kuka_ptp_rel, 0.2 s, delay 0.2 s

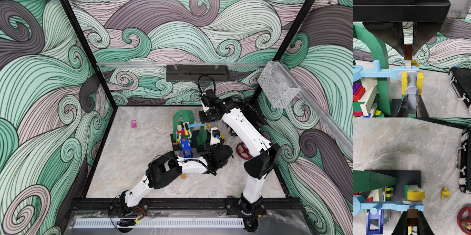R joints 30 109 118 -73 11 16, 397 -109 257, 49 5 -87, 19 -98 5, 13. L joints -70 131 92 35 -80 -7, 338 -129 206, 98 18 -1, 18 -98 5, 11. Camera -126 57 887, 64 0 -76, 0 -100 0

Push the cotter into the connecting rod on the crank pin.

R: PTP_REL {A1 -0.06, A2 -0.44, A3 -1.83, A4 1.40, A5 -0.02, A6 -0.05}
R: GRIP(10.7)
L: GRIP(7.0)
